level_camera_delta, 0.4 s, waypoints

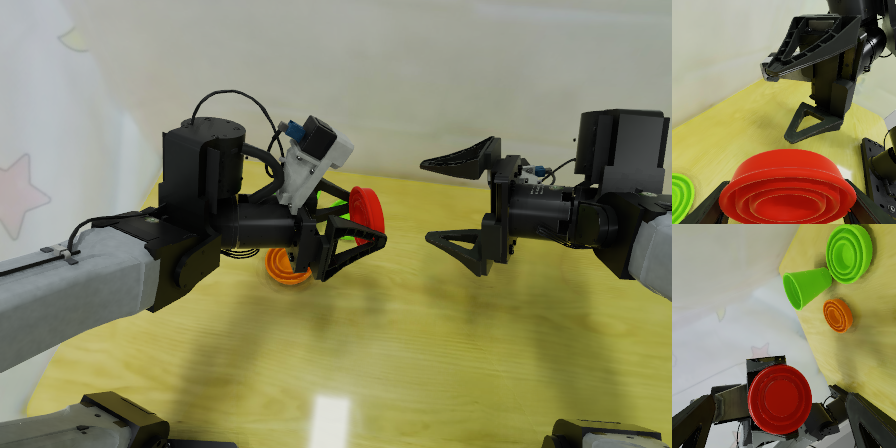R 103 410 315, -86 33 38, 15 88 -44, 92. L 21 412 291, 93 31 20, 30 -32 -90, 76. Camera 594, -2 82 57, 100 2 0

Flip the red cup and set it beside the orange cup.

R554496491529502446501 L498525515529507546486
